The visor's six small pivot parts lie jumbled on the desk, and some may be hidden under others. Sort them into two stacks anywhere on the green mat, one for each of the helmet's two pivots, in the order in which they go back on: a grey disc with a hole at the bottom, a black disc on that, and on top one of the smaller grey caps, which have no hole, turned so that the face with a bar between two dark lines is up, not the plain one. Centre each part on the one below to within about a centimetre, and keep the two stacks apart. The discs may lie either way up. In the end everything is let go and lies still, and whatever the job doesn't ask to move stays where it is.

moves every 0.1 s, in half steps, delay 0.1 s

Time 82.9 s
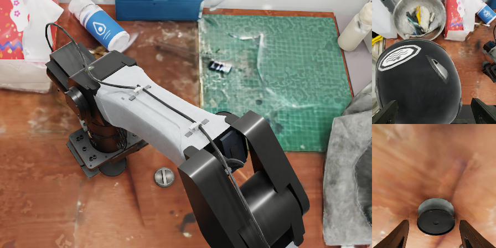C563 R492697328501600499581500558065 L428626316495588547600501508092

R504508494
R502506496
R502506496
R502506496
R502506496
R502504496
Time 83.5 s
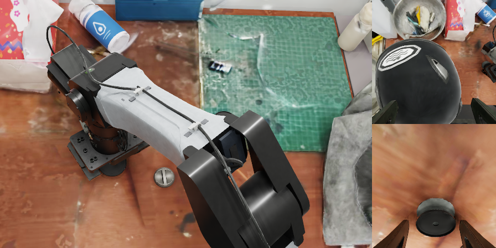C563 R492698327501600498581500558065 L428626316495588547600501508092

R502502498
hold
hold
R500500500500500500478
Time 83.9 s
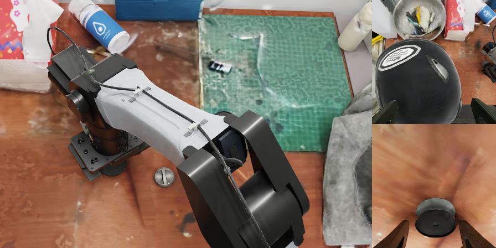C563 R492699327501600498581500558065 L428626316495588547600501508092

R500502500500500500478
R500500500500500500490
hold
hold
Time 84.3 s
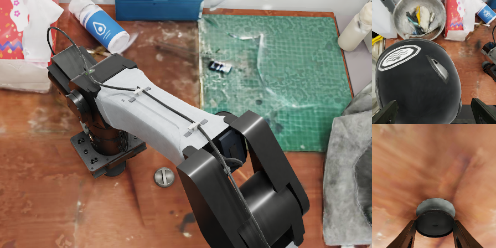C563 R492699327501600498581500558047 L428626316495588547600501508092

hold
R494456505509500509485
R487408513521500518490
R512396523517500515490
R535390535513500511490
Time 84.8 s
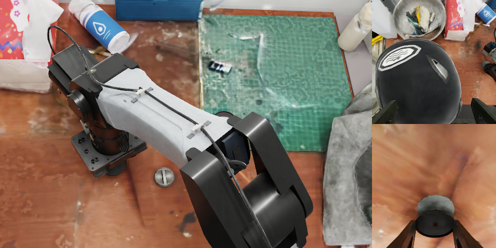C563 R492695327499600500581500558047 L428626316495588547600501508092

R549414536508500505490
R562442547504502502490
R570454550504500502490
R570458550504500502490
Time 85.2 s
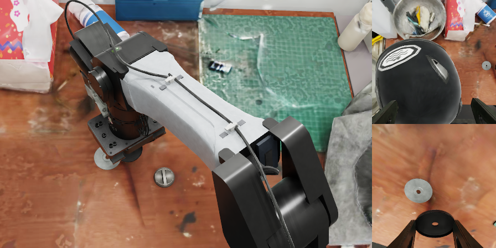C563 R502688331500600499581500558047 L428626316495588547600501508092

R568478548504498502490
R559494543504498502490
R553506535502498500490
R538510523
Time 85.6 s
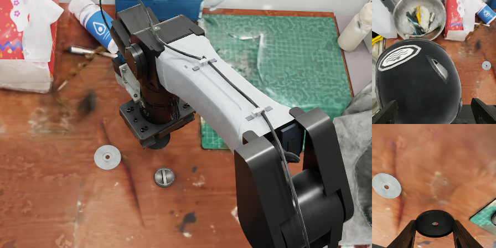C563 R511688337500600498582501558047 L428626316495588547600501508092

R525522516
R513530513
R509532511
R511530509
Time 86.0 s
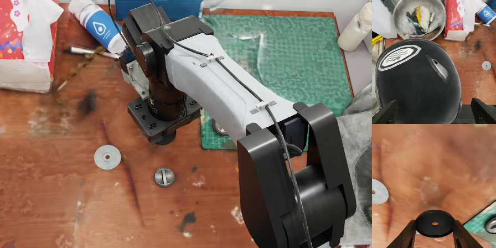C563 R512692339500600499581501559047 L428626316495588547600501508092

R511522509
R511518509
R511518509
R511518509
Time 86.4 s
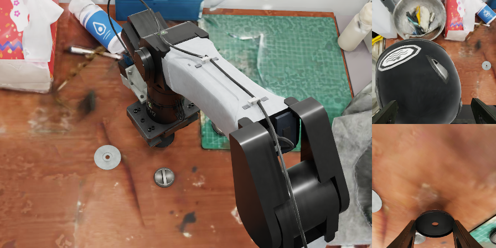C563 R512695340500600499580501559047 L428626316495588547600501508092

R511518509
R511512507
R514508505
R514504505
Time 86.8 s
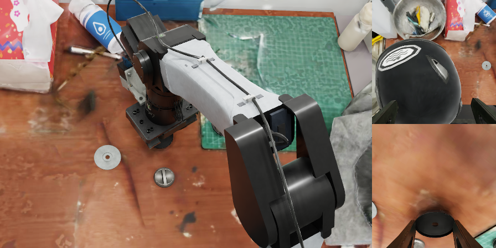C563 R512697340500600498580501559047 L428626316495588547600501508092

R514502505
R511500507
R513500507
R511500507
R511500507
R511500507
R513500507
R513500507
R512500505
R510500505
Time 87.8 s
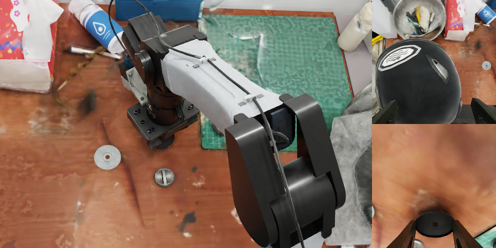C563 R512698340501600498581501559047 L428626316495588547600501508092

R508500505
R508500505
R508500505
R508500505
R508500505
R508500505
R506500504
R504500502
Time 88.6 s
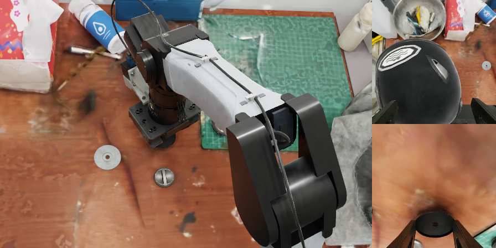C563 R513698341501600498581501558047 L428626316495588547600501508092

hold
hold
hold
R500500500500498500515
R500500500500498500515
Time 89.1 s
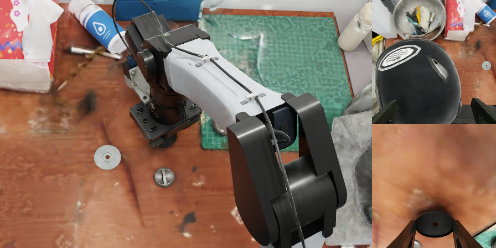C563 R513698341501600498581501558049 L428626316495588547600501508092

R500500500500500500511
hold
hold
hold
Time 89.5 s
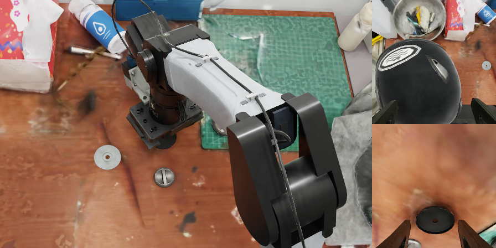C563 R513698341501600498581501559061 L428626316495588547600501508092

R495454510511500507500
R493406517523500512500
R468386499519500512500
R442372479511500509500
R422402467506500504500
R405434458504500504500
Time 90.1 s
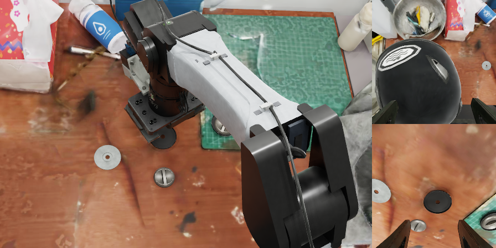C563 R509685339499600501580500559061 L428626316495588547600501508092

R413456457502502502500
R421482457500506502500
R429504462498506500500
R437518461494506498500
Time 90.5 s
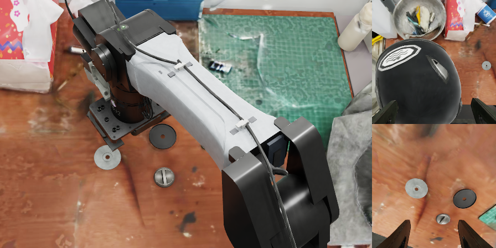C563 R497682332500600500580500561061 L428626316495588547600501508092

R454510472496506498500
R467510487
R476510500502506502500
R478516502
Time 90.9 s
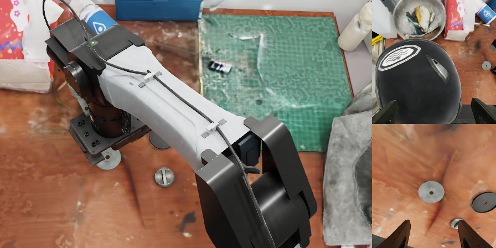C563 R493686329502600497580500559061 L428626316495588547600501508092

R478518502
R480514500
R482514496
R484514497
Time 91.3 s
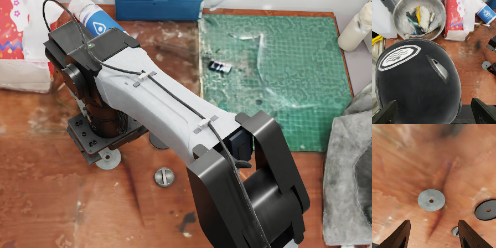C563 R492690330502600498581500558061 L428626316495588547600501508092

R484516495
R487518493
R489514489
R491508487
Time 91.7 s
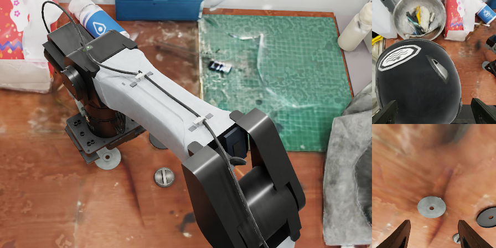C563 R491692331501600499581500558061 L428626316495588547600501508092

R491504487
R489502489
R489502489
R489502489
R489502489
R489502489
R489502489
R491502491
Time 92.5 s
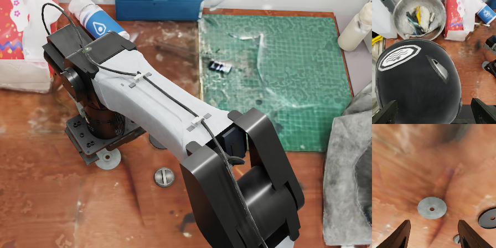C563 R491692331501600498581500558061 L428626316495588547600501508092

R495502494
hold
hold
hold
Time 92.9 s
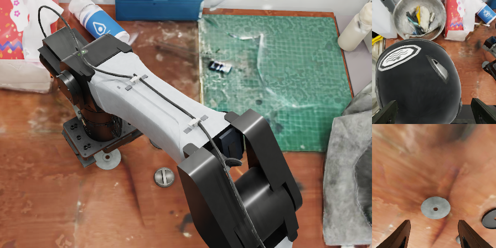C563 R490693330501600498581500558061 L428626316495588547600501508092

R500512498
R500520500
R500524498
R502522498
R502518498
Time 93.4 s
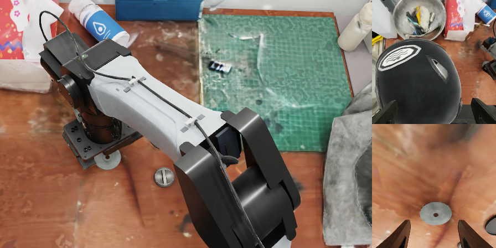C563 R490696330501600498581500558061 L428626316495588547600501508092

R502516500
R500516500
R502518498
R502512498
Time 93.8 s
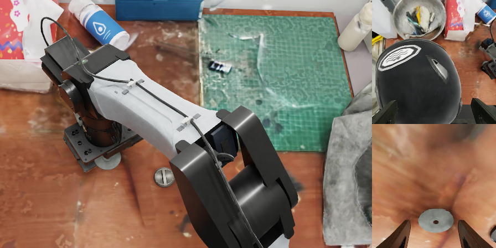C563 R490698330501600498581500558061 L428626316495588547600501508092

R502506498
R502504498
R502504498
R502504498
R502504498
R502504498
R502504498
R502504498498498500477
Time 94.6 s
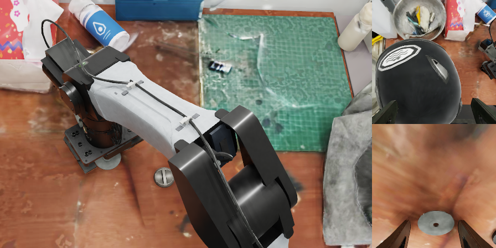C563 R490699330501600498581500558061 L428626316495588547600501508092

R502504498500498500477
R502504500500500500490
R502504498
R502504498
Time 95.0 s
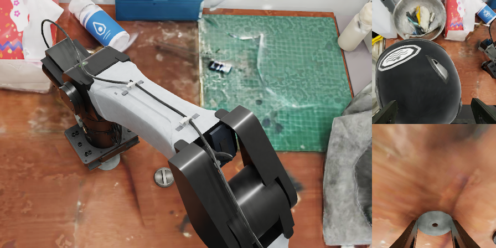C563 R490699330501600498581500558043 L428626316495588547600501508092

R502504498
R496458506509498509484
R489412513519500518490
R516400519517500513490
R542394526515500511490
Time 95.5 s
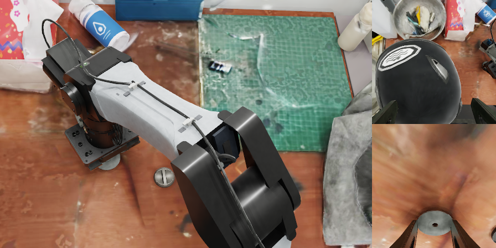C563 R489696330499600500581501558043 L428626316495588547600501508092

R562410525511498507490
R584436529506498502490
R592452526
R594458522504494498490
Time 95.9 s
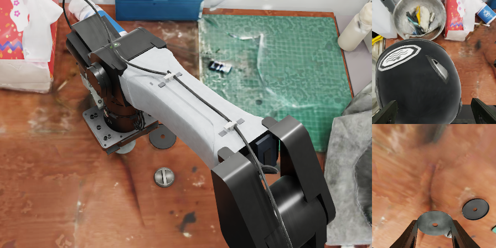C563 R500687334497600504583501556043 L428626316495588547600501508092

R595458520504494498490
R593458520504494500490
R595460520504494500490
R597464520504492500490
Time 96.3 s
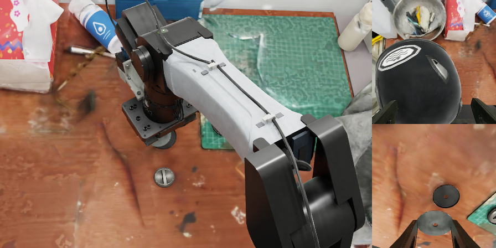C563 R512686337498600502583500556043 L428626316495588547600501508092

R595466518504492500490
R593468518504492500490
R593470516504492500490
R593472516502492500490
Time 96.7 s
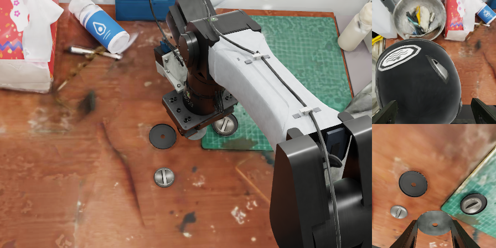C563 R529686341499600500583500556043 L428626316495588547600501508092

R593472514502492500490
R593476516504492500490
R593480518504492500490
R591484518502492500490
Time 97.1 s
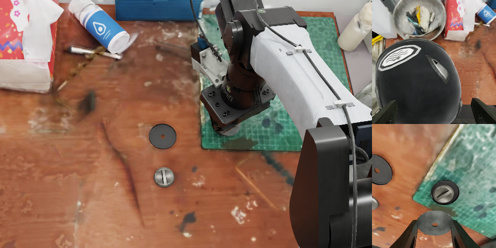C563 R541686343500600499583501555043 L428626316495588547600501508092

R589498516502490500490
R581510517500490500490
R571518514498490500490
R553518515500492500490
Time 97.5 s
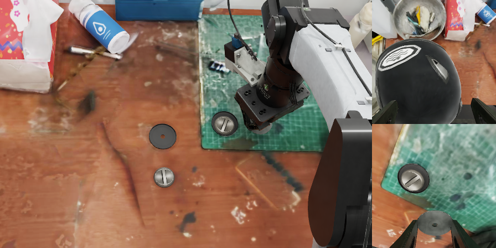C563 R555687345500600497583502556043 L428626316495588547600501508092

R533518517502494500490
R519520516504494500490
R513524513
R511522507
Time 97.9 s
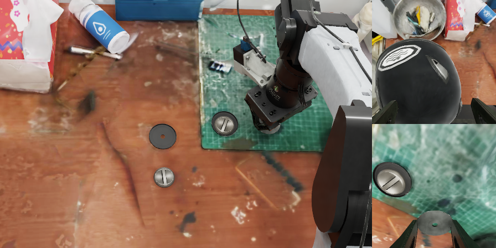C563 R559691348500600498582501558043 L428626316495588547600501508092

R512520503
R512518503
R512516503
R512516501
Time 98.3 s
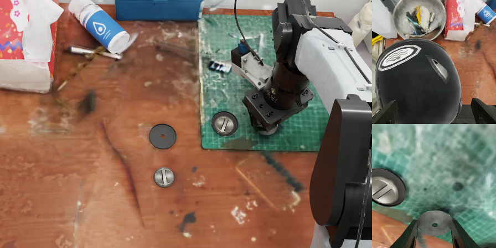C563 R559695349500600498581501558043 L428626316495588547600501508092

R512516501
R512510501
R512504499
R512500499
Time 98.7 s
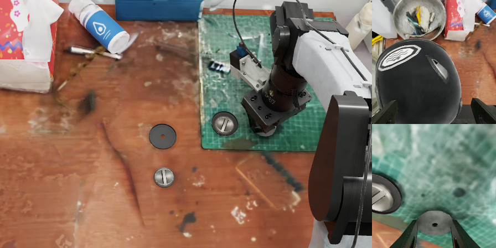C563 R559697349500600498581501558043 L428626316495588547600501508092

R512498499
R512498501
R512498499
R512498501
R512498501
R512498501
R512498501
R512498501
R512498501
R508498501
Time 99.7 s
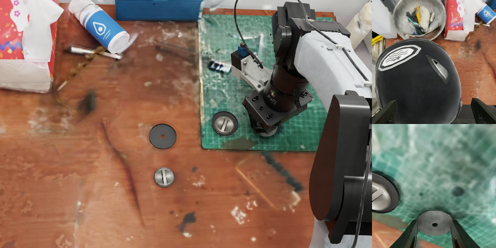C563 R560697349500600498581501558043 L428626316495588547600501508092

hold
hold
hold
R500498500500500500523
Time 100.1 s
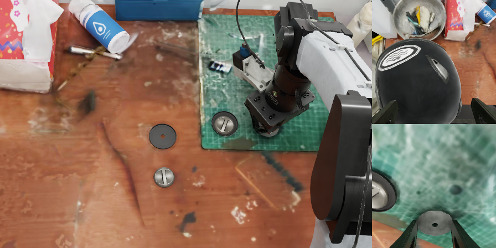C563 R560697349500600498581501559043 L428626316495588547600501508092

R500498500500500500523
R500498500500500500515
hold
hold
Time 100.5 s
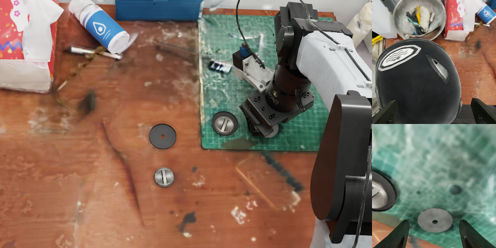C563 R560697349500600498581501559065 L428626316495588547600501508092

hold
R501452510514500499500
R500406520528500500500
R469388511524500500500
R436382499516500501500
R414414493508502503500
R398442493508502503500
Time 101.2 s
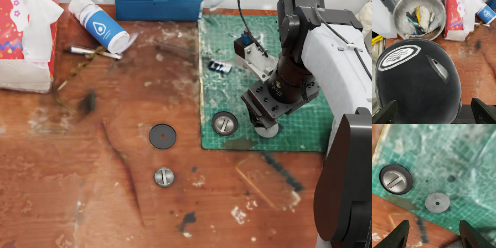C563 R557686349500600503580498560065 L428626316495588547600501508092

R408454490506506504500
R413456489506506502500
R410456490508508503500
R410460490508506503500
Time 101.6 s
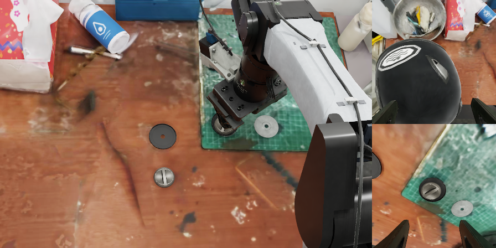C563 R543684345501600500579500561065 L428626316495588547600501508092

R409466488506508502500
R409472486504508502500
R413480487502508502500
R413500485500508502500
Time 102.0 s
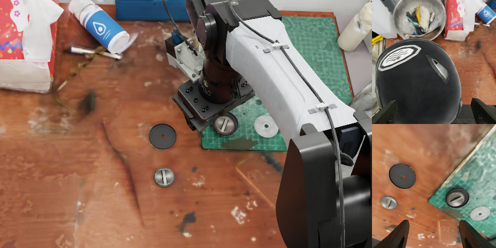C563 R527680342500600500579500561065 L428626316495588547600501508092

R419516485498508502500
R425522484496508500500
R445512491498506500500
R462512503502506502500
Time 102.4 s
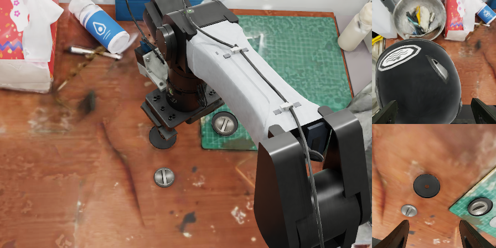C563 R518684339502600497580500560065 L428626316495588547600501508092

R475516510504506502500
R477522512504504502500
R481524506
R482522502
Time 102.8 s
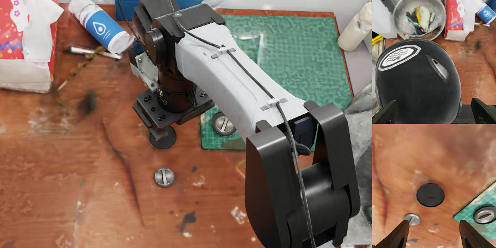C563 R516687341502600498581500559065 L428626316495588547600501508092

R484520499
R484520497
R486522495
R486524495
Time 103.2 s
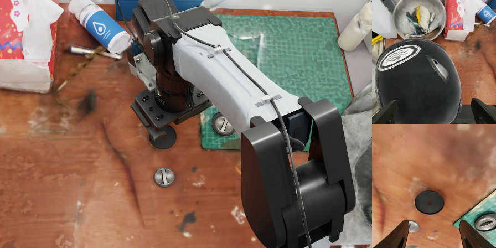C563 R515690342501600499581500559065 L428626316495588547600501508092

R487520493
R487514491
R487508491
R487506491
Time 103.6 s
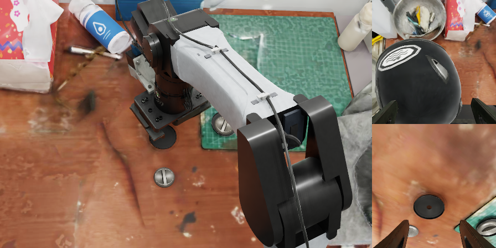C563 R515692342501600498581500559065 L428626316495588547600501508092

R487508491
R487506491
R487506491
R487506491
R487506491
R487506491
R489506493
R494506496
R498504498
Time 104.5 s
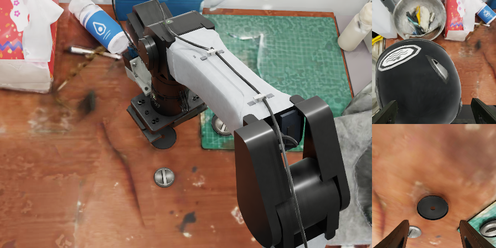C563 R514692342501600498581500559065 L428626316495588547600501508092

hold
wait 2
R498512498
R496520498
R496524496
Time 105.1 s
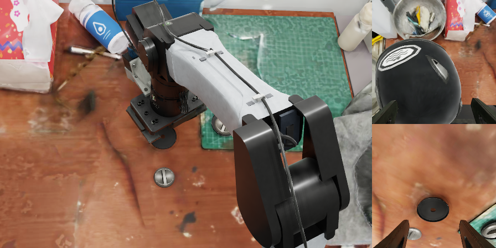C563 R514694342501600498581500558065 L428626316495588547600501508092

R496522496
R496518496
R496516496
R498516498
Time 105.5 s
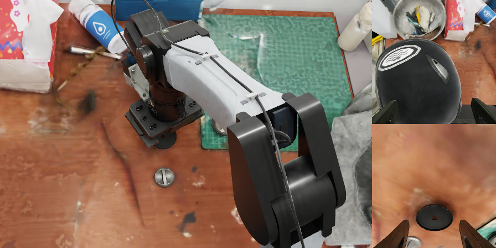C563 R513697341501600498581500558065 L428626316495588547600501508092

R498516498
R500512498
R500506498
hold
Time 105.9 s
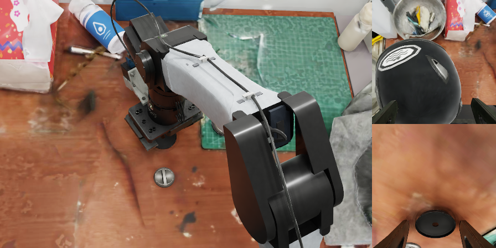C563 R513699341502600498581500558065 L428626316495588547600501508092

hold
R500502498500500500478
R500502498500500500478
R500502498500500500490
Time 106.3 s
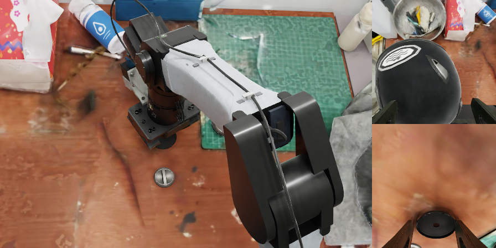C563 R513699341501600498581500558047 L428626316495588547600501508092

hold
hold
hold
R498456506511500507485
R493410515523500512490
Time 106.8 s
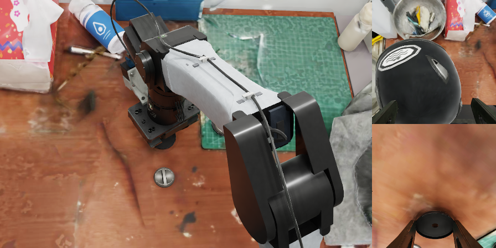C563 R513699341501600499581500558047 L428626316495588547600501508092

R527390518521500510490
R560378523516500505490
R587404521510498501490
R596432530508498501490
